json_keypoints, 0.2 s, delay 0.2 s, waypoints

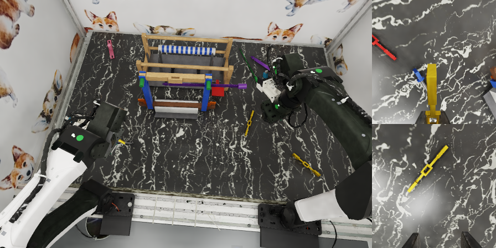R 306 -222 143, 12 2 -99, 46 -89 4, 39. L 199 295 136, 44 24 -86, 83 -47 30, 13. Camera -33 35 801, 40 3 -92, 8 -100 1
{"right": {"points": [291.0, -223.5, 261.8, 292.5, -195.4, 141.5, 319.3, -247.7, 144.0]}, "left": {"points": [146.1, 265.9, 239.8, 212.7, 287.4, 141.0, 185.5, 302.6, 131.3]}}

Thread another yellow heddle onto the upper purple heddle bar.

{"right": {"points": [306.3, -237.7, 242.1, 299.3, -211.8, 121.4, 307.0, -270.1, 122.9]}, "left": {"points": [129.6, 258.2, 201.2, 222.3, 282.0, 128.1, 210.3, 295.9, 120.1]}}
